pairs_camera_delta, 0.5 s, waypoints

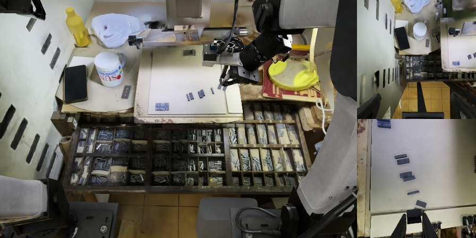R 124 -105 666, -45 35 82, 0 -92 39, 19. L -274 -173 409, 3 9 99, 100 2 -4, 92. Camera 556, -2 -55 -83

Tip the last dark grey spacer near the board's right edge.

R: position x=+4 y=+23 z=+16 rotation rx=-1.8 ry=-1.6 rz=+0.9 grip=-5 | L: position x=+0 y=+0 z=+0
